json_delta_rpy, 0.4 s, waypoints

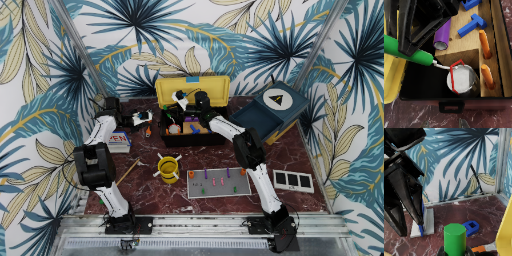R 480 149 206, 13 99 -8, 99 -14 -9, 15. L 425 229 186, 35 -79 -51, -90 -13 -41, 24. Camera -146 11 974, 56 2 -83, 0 -100 -2

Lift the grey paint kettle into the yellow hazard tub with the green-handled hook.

{"right": {"position": {"x": -4.1, "y": -0.4, "z": 32.9}, "rotation": {"roll": 2.0, "pitch": -3.1, "yaw": 0.3}, "grip": 0.00}, "left": {"position": {"x": -0.2, "y": 0.0, "z": 0.0}}}
